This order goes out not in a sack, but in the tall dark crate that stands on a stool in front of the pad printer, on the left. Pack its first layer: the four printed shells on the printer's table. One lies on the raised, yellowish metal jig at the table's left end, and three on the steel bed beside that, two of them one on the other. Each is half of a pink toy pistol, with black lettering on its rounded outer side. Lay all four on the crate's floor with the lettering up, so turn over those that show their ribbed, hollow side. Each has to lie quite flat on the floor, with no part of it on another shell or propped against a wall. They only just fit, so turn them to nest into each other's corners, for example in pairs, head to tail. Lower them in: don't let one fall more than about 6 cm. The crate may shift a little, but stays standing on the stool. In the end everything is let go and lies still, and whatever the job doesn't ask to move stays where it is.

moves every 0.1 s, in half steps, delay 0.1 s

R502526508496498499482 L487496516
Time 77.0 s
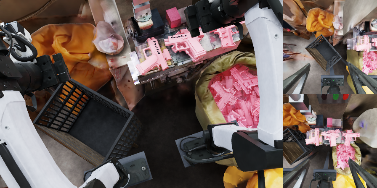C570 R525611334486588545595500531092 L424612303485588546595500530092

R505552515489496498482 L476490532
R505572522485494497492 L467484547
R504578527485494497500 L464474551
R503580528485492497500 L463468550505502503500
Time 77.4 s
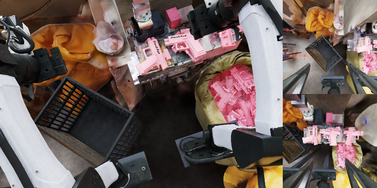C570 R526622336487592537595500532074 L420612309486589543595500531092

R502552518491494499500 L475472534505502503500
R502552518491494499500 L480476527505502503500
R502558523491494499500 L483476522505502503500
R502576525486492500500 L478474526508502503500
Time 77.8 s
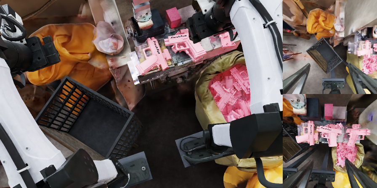C570 R527633339488595530594501534074 L416611314486589543595500531092

R501560520488494500500 L482480520506504502500
R502554518490494501500 L491482511505504503500
R501548520493494500500 L498482506506504502500
R501554520490494501500 L501482506506504502500
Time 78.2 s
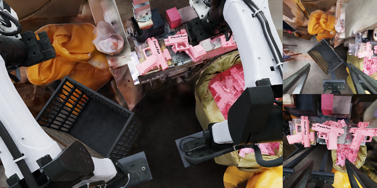C570 R527643342489597522593502536074 L414610316486589543595500531092

R501550517490494501500 L501482506506504502500
R502538516494494501500 L501482506506504502500
R500528514497496501500 L499486504504504501500
R500524512 L501494503
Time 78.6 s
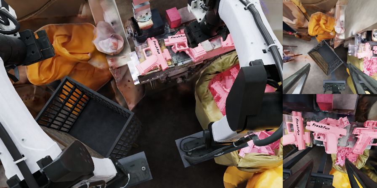C570 R528651344489598517592504538074 L414608316485588545595500530092

R501522510497498501500
R501520510
R501520510497496501500
R501520510
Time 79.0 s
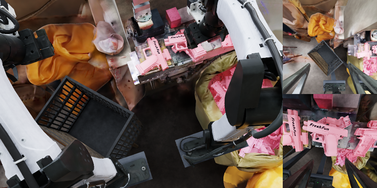C570 R528654345489598515592504538074 L414608317486588545596500529092

R502518511497498501500
R502512508
R502506508
R502502508
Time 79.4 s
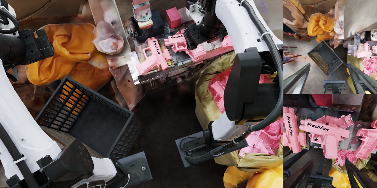C570 R528656345489599512592505539074 L414608317486588545596500529092

R502500508
R502500508
R502500508
R500500507
R499498504
R498498503
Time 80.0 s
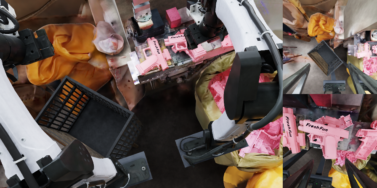C570 R528657346489599513592505539074 L414608317486588545596500529092

hold
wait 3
R504516505502500504488
R509536508500498507488
R507550497497498505494
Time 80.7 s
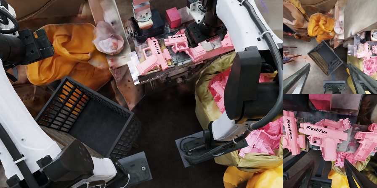C570 R529657348488598517592505539063 L414608317486588545596500529092

R499558487493498503500
R494546484494498501500
R494538484
R494528487
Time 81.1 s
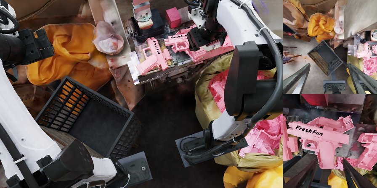C570 R529665348486598516592507539063 L414608317486588545596500529092

R496522488
R496516488
R496512488
R496510488
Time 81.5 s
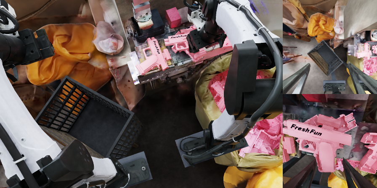C570 R529666348486598515592507539063 L414608317486588545596500529092

R497510491
R497510491
R498508492
R499504494
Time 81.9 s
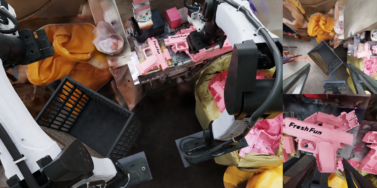C570 R529667347486598514592507539063 L414608317486588545596500529092

hold
R498500499500500500469
R500500500500500500469
R500500500500500500486
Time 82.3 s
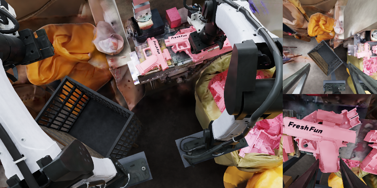C570 R529668346486598514592507539047 L414608317486588545596500529092

R500500500500500500486
R500500500500500500486
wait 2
R500482500
R500466500
R501442503
R501420510
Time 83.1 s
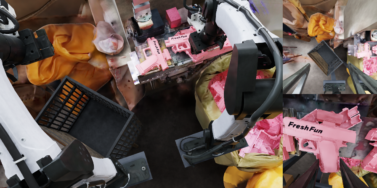C570 R529666344486599509592509539047 L414608317486588545596500529092

R499416521512500500490
R499422523513500502490
R499442516512500500490
R500456514512500500490
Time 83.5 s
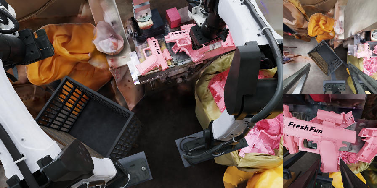C570 R529658345486599509592509539047 L414608317486588545596500529092

R500464512510500499490
R501464510509500501490
R500466512510500499490
R500466512510500499490
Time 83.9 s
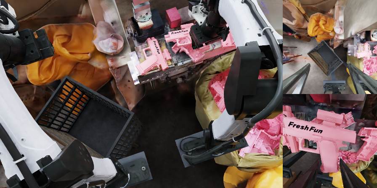C570 R529657345486599510592509539047 L414608317486588545596500529092

R501472510509500501490
R501478506507500500490
R501488503
R500496500
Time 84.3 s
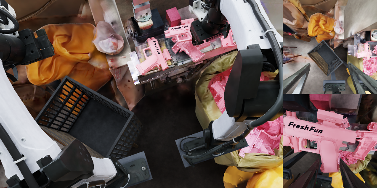C570 R529654347486598514592508539047 L414608317486588545596500529092

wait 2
R477500487500490500490
R455500478500478500490
R430502464503466499490
R418508454500458500490
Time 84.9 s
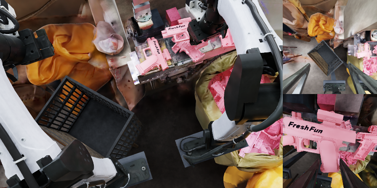C570 R524652345485598515588506546047 L414608317486588545596500529092

R430516454497464498490
R431522455497464498490
R429524451497462498490
R437522454497464498490
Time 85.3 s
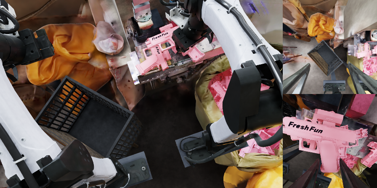C570 R511651339482598513577506563047 L414608317486588545596500529092

R435520457498464499490
R431520455499462497490
R435520457499464497490
R435522457499462497490
